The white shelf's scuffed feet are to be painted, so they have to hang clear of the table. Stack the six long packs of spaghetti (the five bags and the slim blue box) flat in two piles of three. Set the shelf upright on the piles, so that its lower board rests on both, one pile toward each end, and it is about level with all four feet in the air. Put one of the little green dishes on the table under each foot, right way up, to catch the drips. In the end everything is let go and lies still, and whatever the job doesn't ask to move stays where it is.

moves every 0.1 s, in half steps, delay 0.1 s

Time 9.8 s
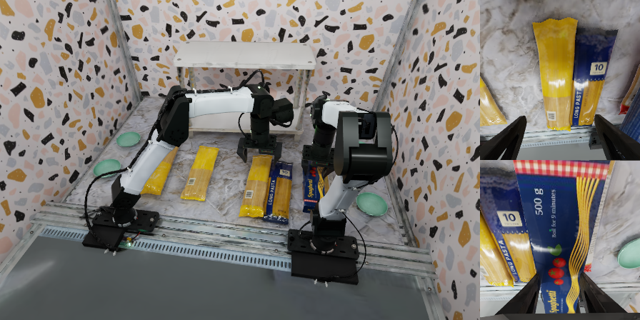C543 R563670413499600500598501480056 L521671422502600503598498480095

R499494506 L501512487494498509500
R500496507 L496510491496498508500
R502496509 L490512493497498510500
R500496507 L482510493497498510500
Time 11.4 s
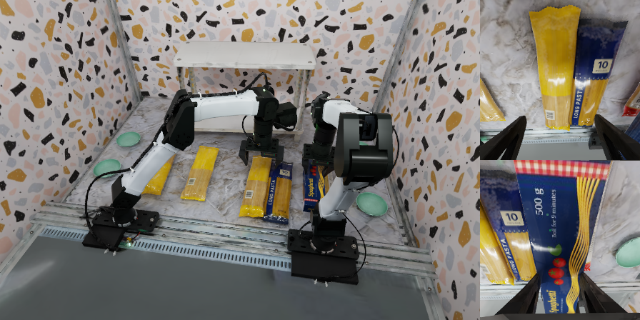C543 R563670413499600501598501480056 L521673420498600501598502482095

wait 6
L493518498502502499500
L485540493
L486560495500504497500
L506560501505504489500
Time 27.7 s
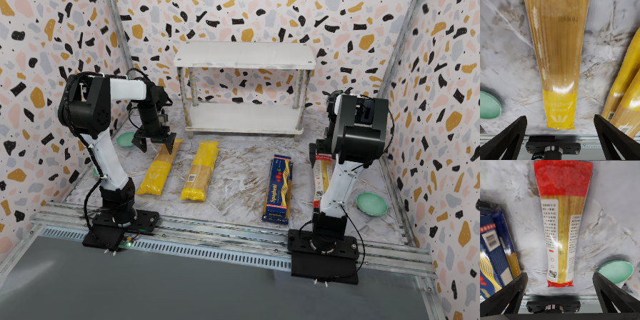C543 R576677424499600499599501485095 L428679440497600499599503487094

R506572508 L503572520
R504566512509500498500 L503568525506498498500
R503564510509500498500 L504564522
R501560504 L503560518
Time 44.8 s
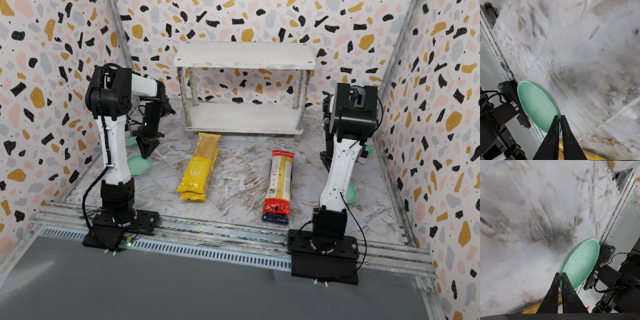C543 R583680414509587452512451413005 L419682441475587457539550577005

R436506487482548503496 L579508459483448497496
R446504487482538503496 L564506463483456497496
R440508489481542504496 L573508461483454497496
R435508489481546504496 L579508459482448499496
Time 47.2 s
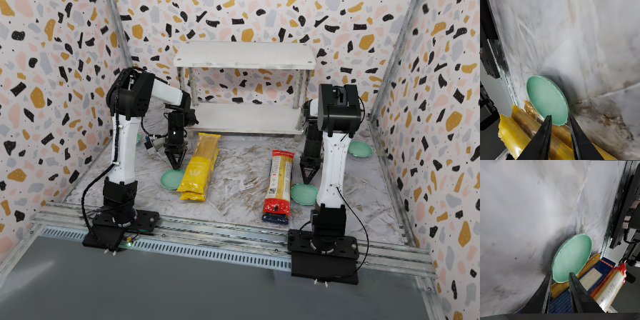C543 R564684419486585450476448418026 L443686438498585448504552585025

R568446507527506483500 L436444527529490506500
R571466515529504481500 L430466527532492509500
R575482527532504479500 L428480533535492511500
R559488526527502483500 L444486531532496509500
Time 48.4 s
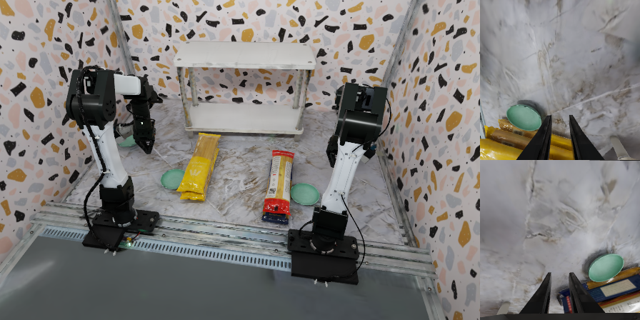C543 R589677431500600491454492412026 L416679451497599489483510598025

R567480557539504476500 L440484557542498509500
R576476563544506472500 L429480562545496511500
R582474571547506470500 L427478569552496514500
R571474560540504473500 L441480558545498511500
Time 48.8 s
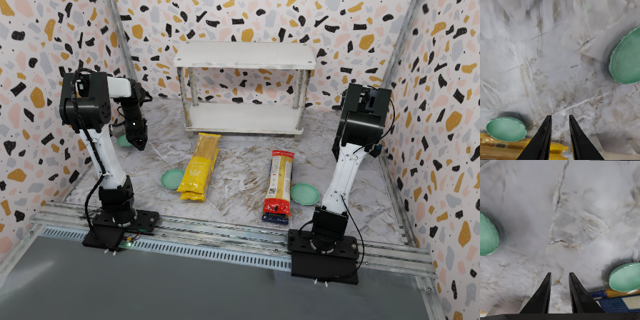C543 R596678437506600506449508414026 L407679456495600505478494597025

R576470563541506472500 L435474563547496513500
R573468563541506472500 L438472568547498513500
R572468561541506472500 L436474562545498514500
R562466551534504475500 L449472552537498513500
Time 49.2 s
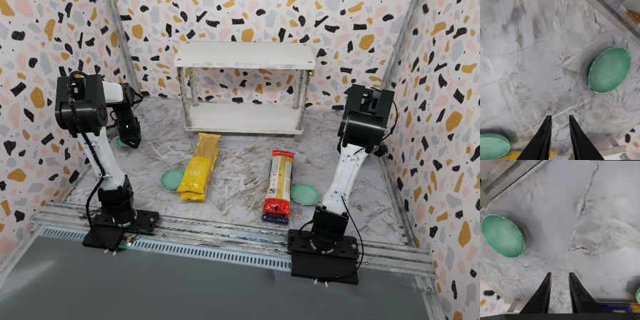C543 R603679442513598518446522418026 L399679461492598519474480594025

R558462549532502476500 L458468551537500513500
R553462545529502476500 L461468548534500512500
R552464541528504477500 L458468544533500511500
R549466536526502478500 L461466541530500510500
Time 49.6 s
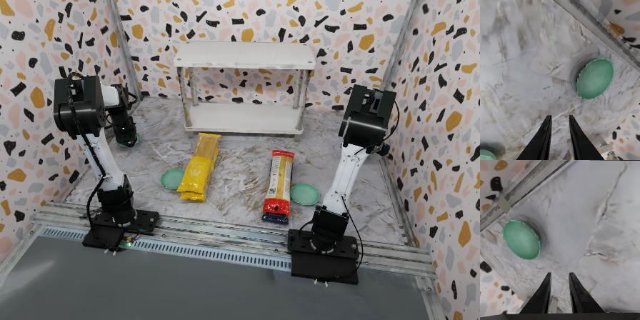C543 R607679446517595526446532422026 L395679464490596527472472592025

R548464534525502479500 L465466540530500510500
R545466531523504481500 L470466540529500509500
R544464532523502481500 L470466537529500509500
R544466532523502481500 L470466537527500510500
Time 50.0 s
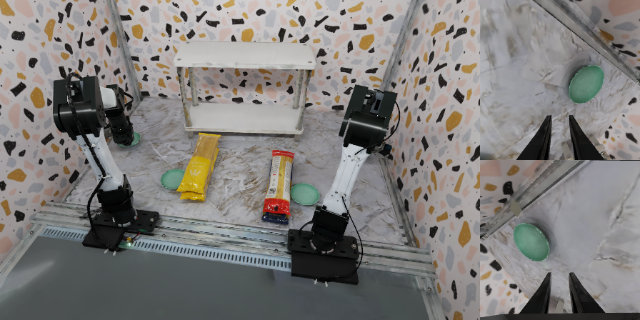C543 R610678448520593531446538425026 L392679466488594532471466589025

R540468528520502480500 L475466533524502509500
R535468524517502483500 L478466531522504509500
R530468520515502484500 L481466529522504509500
R530468517514502485500 L483468525519502509500
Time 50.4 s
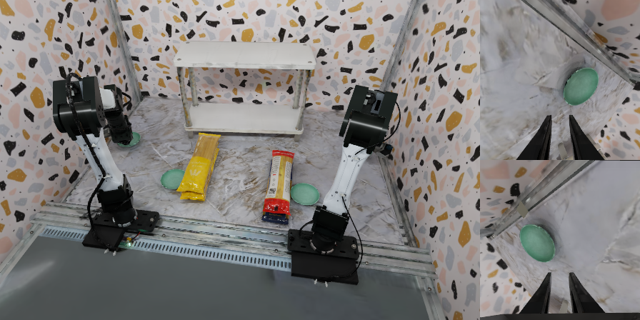C543 R611678449522591534446541426026 L390679467487593535471463588025

R529470516512502486500 L485468523518502507500
R528470514512502486500 L485466523518502507500
R525470514511500487500 L485470521515502507500
R518474511509500488500 L491480514511502505500
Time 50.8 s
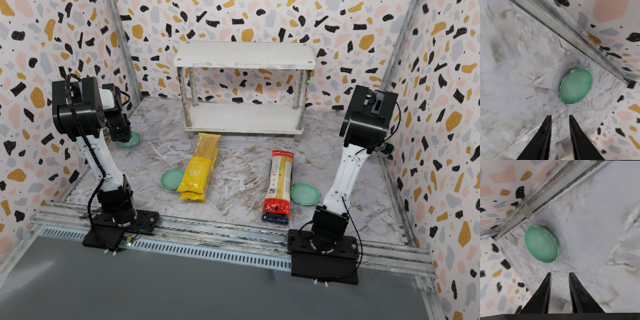C543 R613677450525590537446545428026 L389676469486591540472458586025

R510482507507498492500 L496492508505502504500
R504490505 L498498504
hold
R499504498
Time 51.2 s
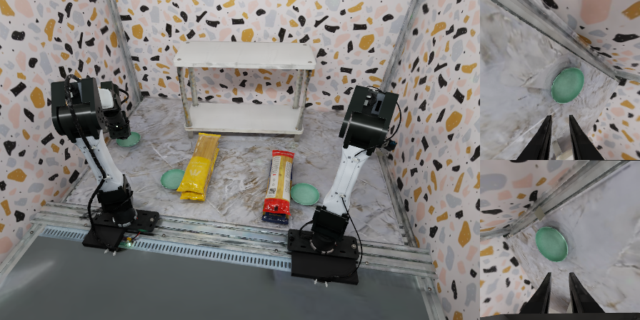C543 R615674452529587540449549430026 L388675470485589543474455585025

R498504497
R498504497
R497504500
hold
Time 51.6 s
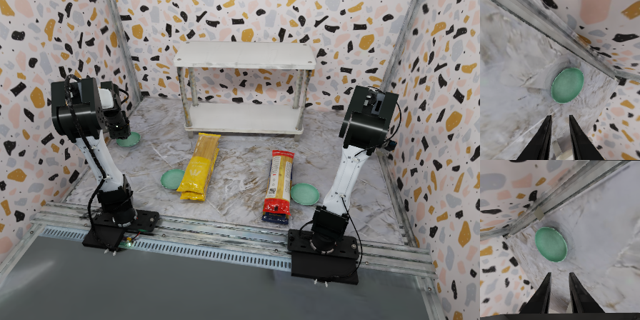C543 R615674451528587540449549429026 L388675470485589543474455585025

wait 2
R501516504 L501518502500494500500
R503532508 L501532504500488500500
R507556512 L501556512499482498500
R510580517 L500572520499476498500
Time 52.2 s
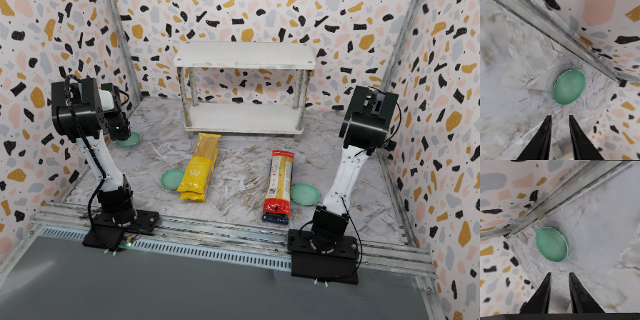C543 R615676452529587541449550430026 L388677470483589542471455584025

R511586519 L499576526499480498500
R513578521 L496566525502482499500
R512558523 L491548529506488501500
R513548525 L491540529506492501500
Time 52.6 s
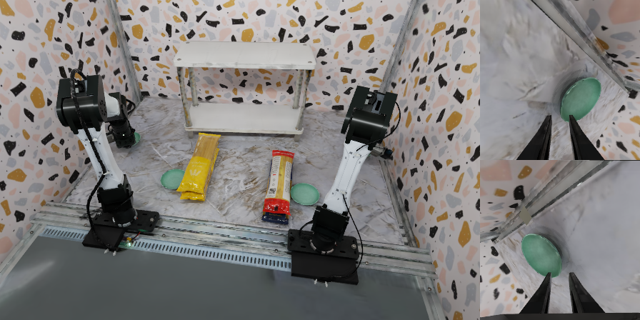C543 R617687454528588539448548429026 L387688472481590539465457583025

R510540520 L493534525504494502500
R509536516 L495530516
R507526512 L497522512
R505520511 L499518508
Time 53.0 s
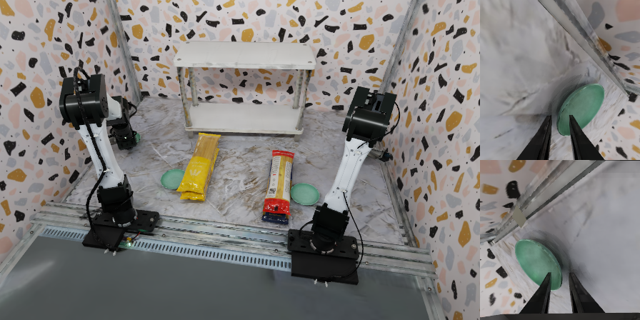C543 R618691456529587539448549430026 L386692475480589541464455582025

R503516508498500501474 L500516503499496498474
R502514506498500501474 L502514499497498500474
R502514506498500501491 L502514499496498498491
R500516503 L502516493493498498495
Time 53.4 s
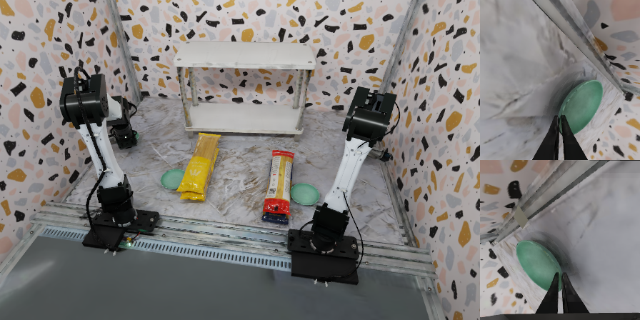C543 R618691456529587540449550430006 L386691477479588542464453581005

R500516503 L502516493493496498500
R496516498495500504500 L502516493493496498500
R494504492494500505496 L502504493493498498496
R492492489494500505496 L502490493493498498496
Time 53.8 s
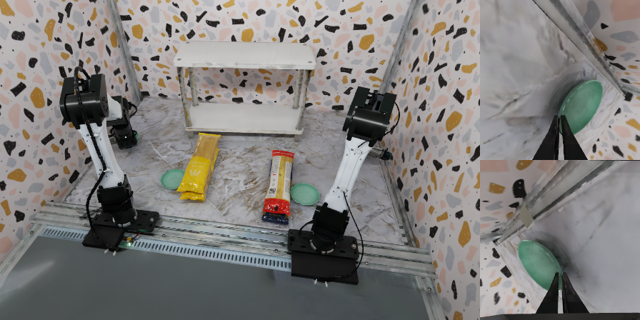C543 R619691458530586542449552431006 L386691477479588542464453580005

R488466487494500505496 L507464492
R488440487495500504496 L508438494
R482422486 L514420495
R481406487 L517406500
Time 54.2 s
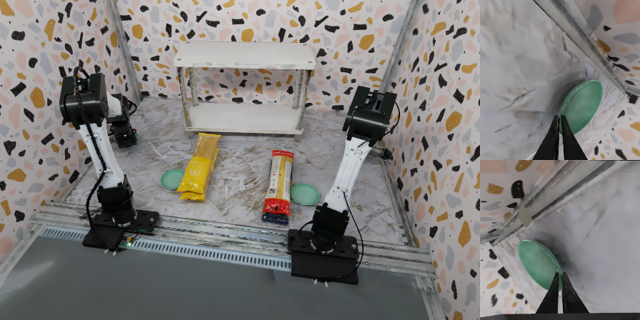C543 R618689456528589537448546428006 L387688475480591537462458583005

R488414497 L512424503507500502496
R495428506509500496496 L507450502507500502496
R497446510509502496496 L501472502
R497456510508502497496 L499476506
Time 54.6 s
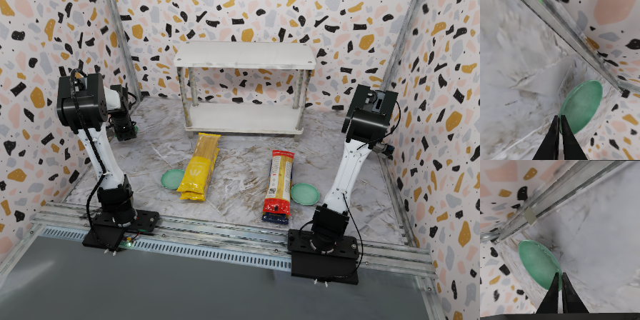C543 R617684454527590535447544427006 L389682474480591537463458583005

R499454513509502496496 L497474510507498502496
R502452516511502495496 L498474511508498501496
R503456515512502493496 L498474511508500501496
R504466512509502496496 L499476513508500501496
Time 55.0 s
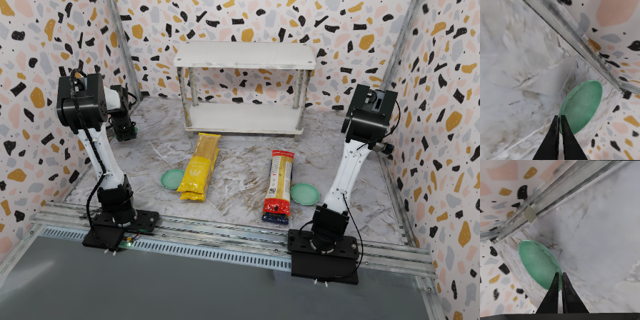C543 R616680455527589537448546428006 L388681474480591537462458582005

R505482506506502498496 L498482511506500501496
R504498505 L500492507
R502504499
R502506499
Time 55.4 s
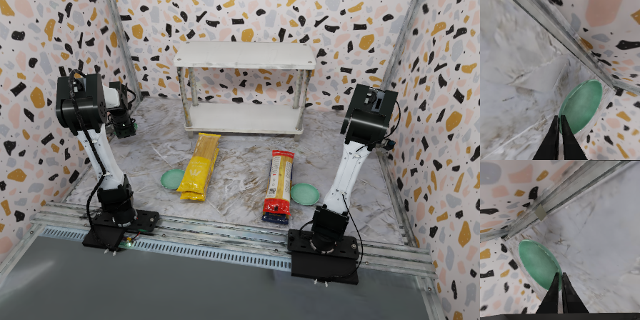C543 R617677456528588539448548430005 L388678476479589540463455581005

R502506499 L500504500
R500506500
R500506500
R502506499
R502506499
R500506497
R499506498
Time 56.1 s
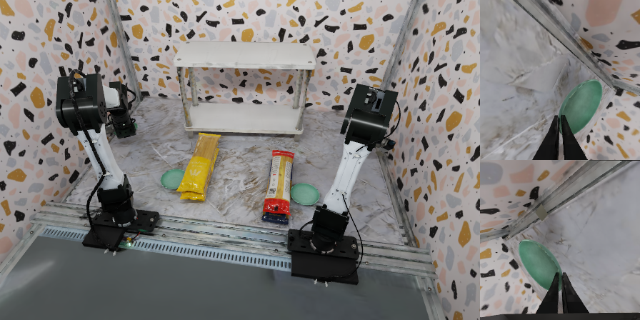C543 R617677456529587539448549430005 L388678476479589540463455581005

R498506497
R498506497
R485508489500492500496 L516506491500508500496
R469508481500486500496 L534506485500516500496
R445508466502476499496 L560510473503528500496
R428492466506466498496 L577508463504538499496
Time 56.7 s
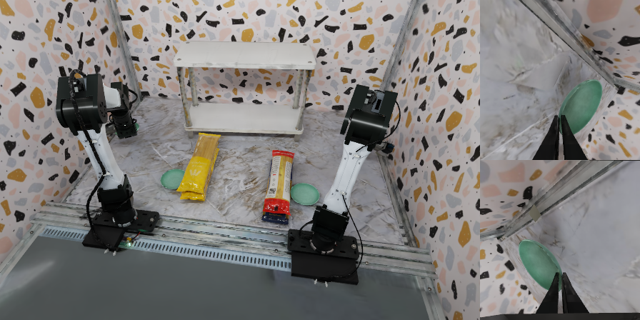C543 R614681452527589537449546427005 L392679474481590540466456583005

R433480480510466497496 L569502469507536500496
R431480484513462498496 L569498476509538498496
R427486482512460499496 L574502476510542500496
R426494477509462498496 L571506475507540500496
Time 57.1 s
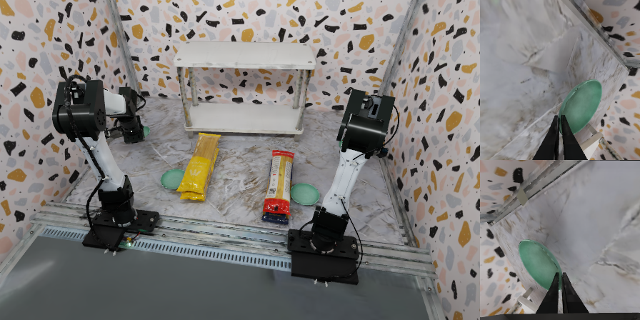C543 R604680446522587544461549422005 L404680469488589544481454587005

R423494477509460498496 L576506472507542500496
R422492475509458498496 L577504473509542498496
R428492476510460500496 L571504472509538498496
R424492474510460500496 L573504471508540497496
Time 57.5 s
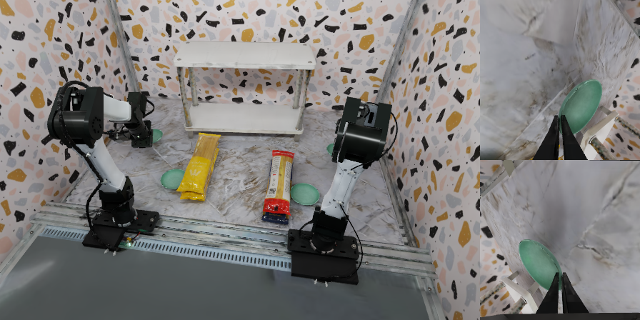C543 R593681440514587548475550417005 L416681464497588547499453588005

R420494472510458500496 L576504472509542498496
R424496474507460500496 L571506472506538498496
R422500475507462500496 L576508469506540498496
R421504474508462501496 L579510469508540497496
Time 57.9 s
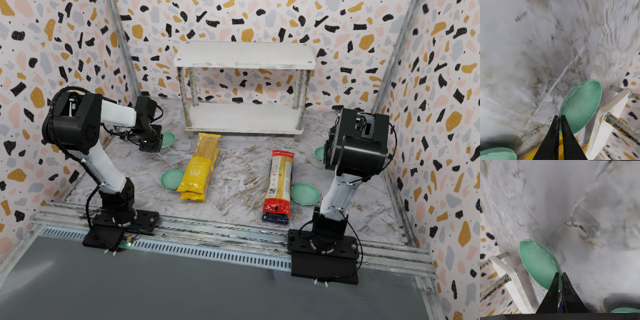C543 R583681435507585552490553416005 L427681459506587548515451586005

R427506474507466502496 L572510470508538497496
R432518485507474502496 L568522475508530497496
R436528500506480501496 L569534482508522497496
R451526504506486501496 L552532487506516498496
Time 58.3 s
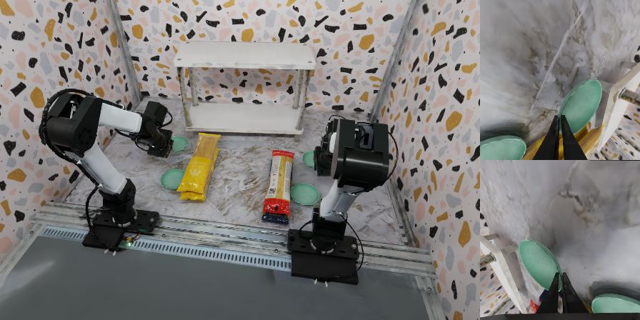C543 R572685431499584554502554416005 L440684454515586548529450581005

R472526509506496501496 L532540494504506499496
R487528512 L516540501
R491526512 L508536501506496498496
R492522509 L507530500
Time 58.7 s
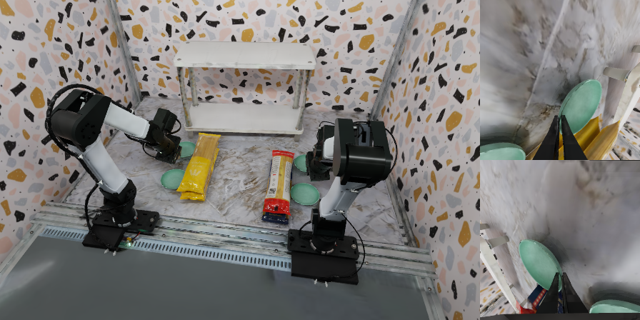C543 R568690431497584554504554416005 L444690453516587547533450580005

R497508510 L502516503505498496496
R497502510 L502510503
R496502505503500500522 L499510498503500498522
R496506501500498500522 L498510494502500499522
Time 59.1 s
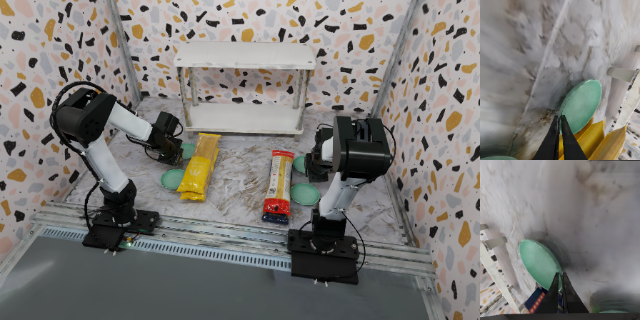C543 R568690433498583556503556417010 L445691454517585549531448580009

R496506498498498501516 L497512492500500500516
R496508495 L496512491
R497488485 L493492480
R497466475 L491468474
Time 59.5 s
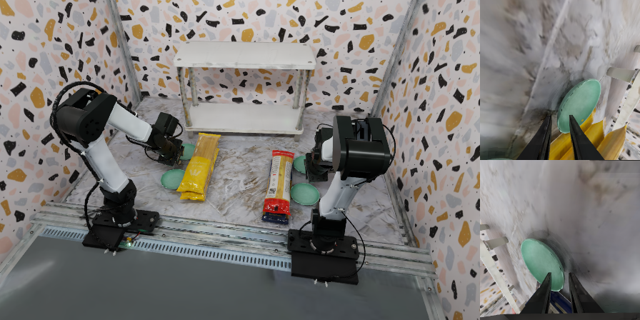C543 R568690433498583556503556417026 L445692453517585549531448580025

R502432469502496503500 L481430471503504498500
R507406465505492504500 L474406467506506495500
R517396493513482511506 L458400486511516487506
R524394519521472515506 L450402507514528482506
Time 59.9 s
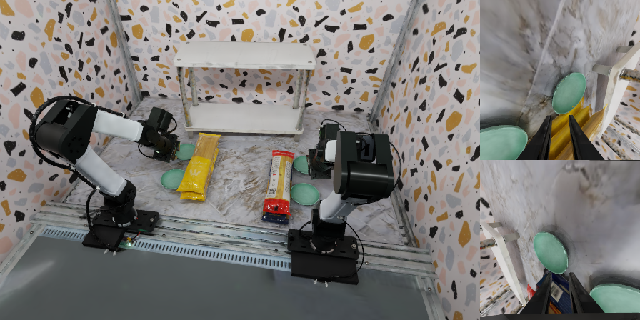C543 R570678430497579561503561421028 L441678451521581555529441576028

R523398538526462518508 L450402527519538479508
R515396544531454519505 L467396529525548477505
R507390550537450520507 L476386532533554474507
R506382555543450521505 L481378531536558471505
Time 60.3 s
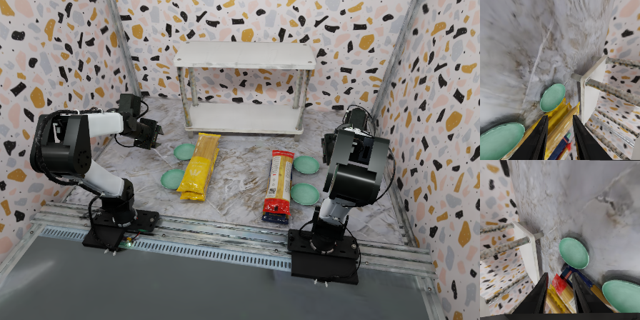C543 R579664437484570570506572430038 L427664457533572561527431567037

R503378558545450521507 L483378535537558470507
R504376559547450520505 L488378534539558469505
R500374564547450520508 L498378538541558468507
R495372568548452522506 L505374544542556466505
